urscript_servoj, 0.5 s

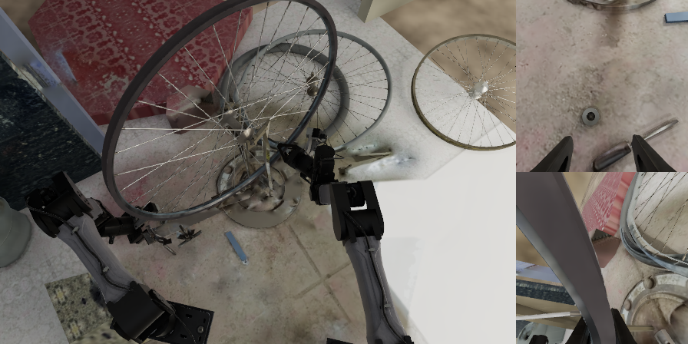R joints 18 184 117 49 -35 51, 570 56 217, 57 78 -27, 23 -47 -86, 19. L joints 56 178 95 -18 37 109, 263 440 80, 40 -49 -78, -77 -64 1, 57. Camera 42 28 1194, 40 8 -91, 21 -98 0
servoj([0.3151, 3.2181, 2.0354, 0.8548, -0.6115, 0.8894]) # right
rq_move(202) # right
servoj([0.9735, 3.1146, 1.6577, -0.3162, 0.6545, 1.9029]) # left
rq_move(96) # left

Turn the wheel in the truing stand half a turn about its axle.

servoj([0.3124, 3.2211, 2.0445, 0.8319, -0.6155, 0.8729]) # right
rq_move(213) # right
servoj([0.9656, 3.1463, 1.7030, -0.3255, 0.6583, 1.8975]) # left
rq_move(94) # left
